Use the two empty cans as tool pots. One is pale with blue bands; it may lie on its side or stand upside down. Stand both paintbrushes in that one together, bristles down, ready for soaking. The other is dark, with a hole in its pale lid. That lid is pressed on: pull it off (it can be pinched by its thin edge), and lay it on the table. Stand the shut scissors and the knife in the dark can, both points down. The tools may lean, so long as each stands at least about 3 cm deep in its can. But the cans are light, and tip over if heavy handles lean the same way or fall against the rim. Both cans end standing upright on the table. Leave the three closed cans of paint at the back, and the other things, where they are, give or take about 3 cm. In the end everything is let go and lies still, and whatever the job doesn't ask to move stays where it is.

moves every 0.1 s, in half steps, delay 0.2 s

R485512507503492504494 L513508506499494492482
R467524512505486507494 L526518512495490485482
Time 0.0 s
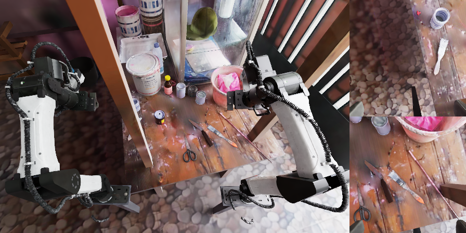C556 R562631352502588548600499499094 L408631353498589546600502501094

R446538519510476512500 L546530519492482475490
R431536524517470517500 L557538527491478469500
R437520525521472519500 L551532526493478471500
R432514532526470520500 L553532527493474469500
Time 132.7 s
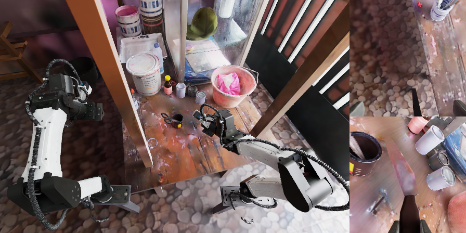C556 R530673368461551577548440564021 L408646353498589546600502501093

R473418535528468465490
R474414537528466465490
R474414537527466465490
R472416537525466467490
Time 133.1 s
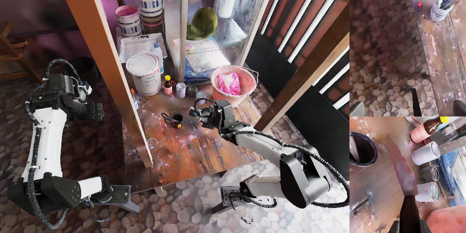C556 R528667372460555574523428566021 L408646353498589546600502501093

R473426533519466466490
R476436528511468468490
R478448526503470467490
R479456522495470468490
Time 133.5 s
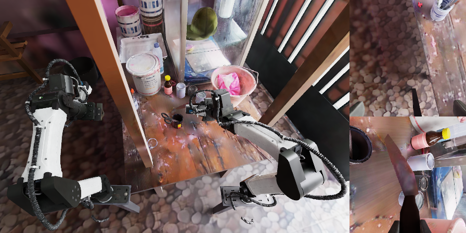C556 R525662377460561568498425566021 L408646353498589546600502501093

R481464517488470467490
R484468515486470468490
R489472506490478479490
R490480502493482485490
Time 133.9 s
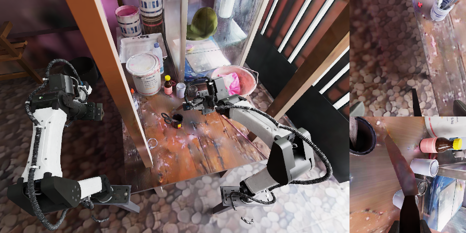C556 R522660381464574557475433570021 L408646353498589546600502501093

R492486501492482487490
R487478508497486492490
R486476513502490498490
R487478508505492503490
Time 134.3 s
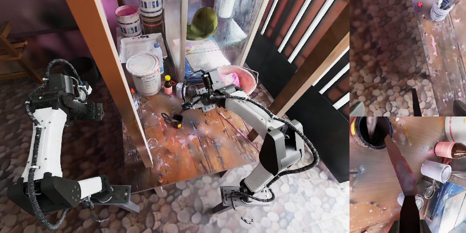C556 R523663380468581548464442573021 L408646353498589546600502501093

R488474510507494505490
R486468515509496507490
R486464515512498508490
R485460517512498510490
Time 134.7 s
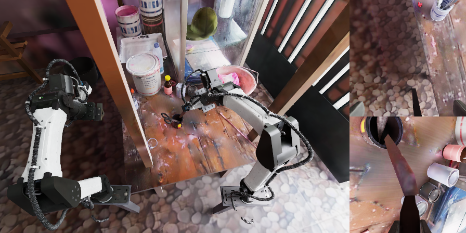C556 R523665379469584545460446574021 L408646353498589546600502501093

R485460517512498510490
R485460517512498510490
R487462516512500510490
R490470512510500509490
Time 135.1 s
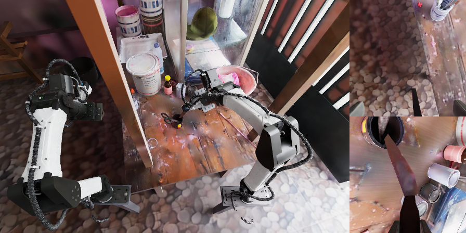C556 R522664380468583545460445573021 L408646353498589546600502501093

R492478512509500507490
R493480509509500505490
R495482509507502503490
R497484505505502503490
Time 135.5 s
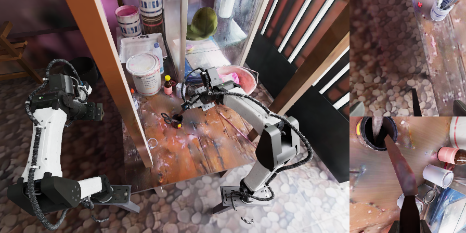C556 R521662381466582547461443572021 L408646353498589546600502501093

R498488502
R500494500
R502496498
R502496498
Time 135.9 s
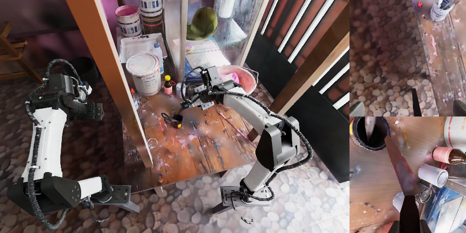C556 R521661382465580548462441571021 L408646353498589546600502501093

R502496498
R502498498
hold
hold
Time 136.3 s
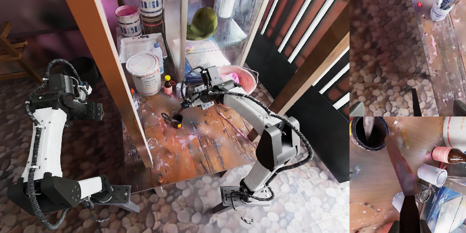C556 R521660382465580549462441571021 L408646353498589546600502501093

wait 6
R506504501502498500490
R511506502
R515514504
R517526503502498500490
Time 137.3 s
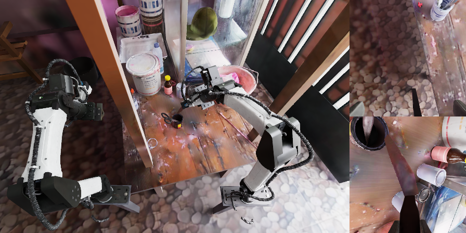C556 R521660382465580549463440571021 L408646353498589546600502501093

R506538501
R498542500502498500490
R486542498
R479544497
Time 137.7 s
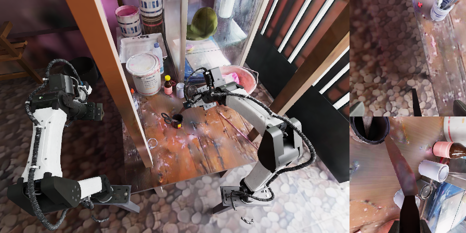C556 R524663382466579550464440571021 L408646353498589546600502501093

R475542496
R471544495
R471546495
R477550494
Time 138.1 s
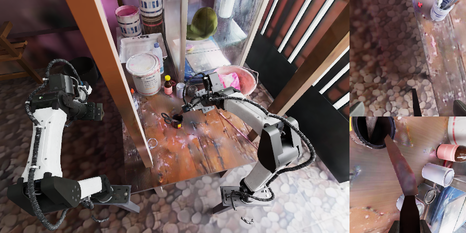C556 R521668381464578550464438570021 L408646353498589546600502501093

R481550493497502496490
R483550493497502494490
R485550492497502494490
R488554492495502495490
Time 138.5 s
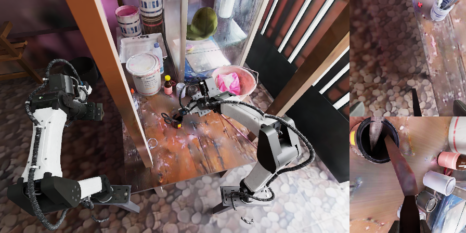C556 R517671380462577551464437569021 L408646353498589546600502501093

R493552493495502495490
R495550495495502493490
R493552495495500493490
R493550495495500493490
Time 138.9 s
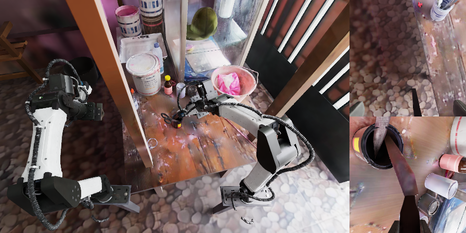C556 R517673379463577551464437569021 L408646353498589546600502501093

R497552492493500493490
R499550492493500493490
R497548492493500493490
R497544494493500493490
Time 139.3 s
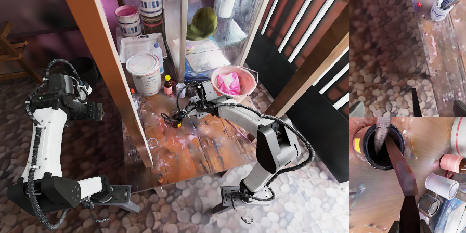C556 R516674379463577551464437569021 L408646353498589546600502501093

R497540494493500493490
R497540496493500493490
R497542496493500493490
R497540496493500493490
R497540496493500493490
R497540496493500493490
R499536496495500493490
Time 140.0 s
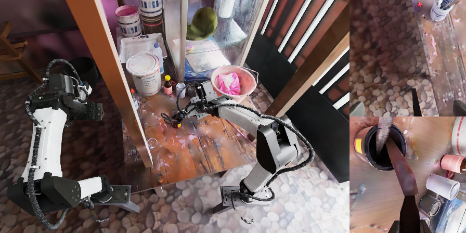C556 R516675379463578551464438569021 L408646353498589546600502501093

R501524496
R501512496
R503512495
R503512495
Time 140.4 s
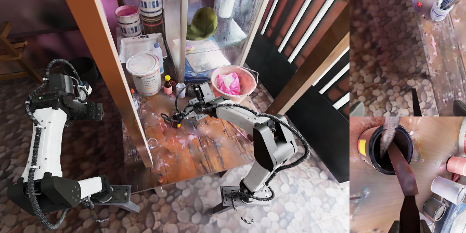C556 R515678378464579550463439570021 L408646353498589546600502501093

R503510495
R505510495
R505510495
R505510495496500499528
